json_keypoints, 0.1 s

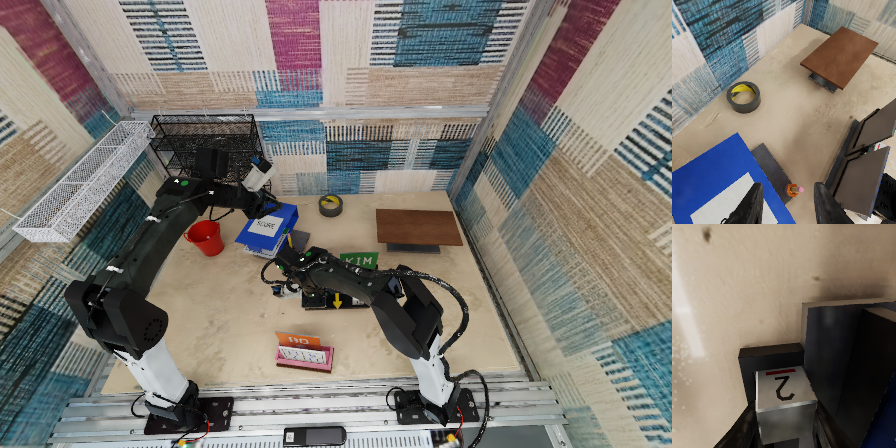R 280 -3 39, 17 -1 -99, 99 1 17, 38. L 447 98 283, 41 -69 -59, -82 -57 10, 38. Camera -66 -59 784, 65 -1 -76, -3 -100 -1
{"right": {"points": [259.6, -1.3, 157.6, 251.6, -3.1, 34.4, 308.7, -2.7, 44.4]}, "left": {"points": [397.7, 181.7, 353.9, 423.9, 82.0, 285.9, 471.0, 114.9, 280.4]}}

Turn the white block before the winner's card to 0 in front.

{"right": {"points": [255.9, -3.3, 168.7, 265.6, -3.9, 48.6, 285.3, -3.9, 51.9]}, "left": {"points": [386.6, 162.5, 354.4, 399.6, 53.0, 297.2, 441.2, 91.8, 268.1]}}
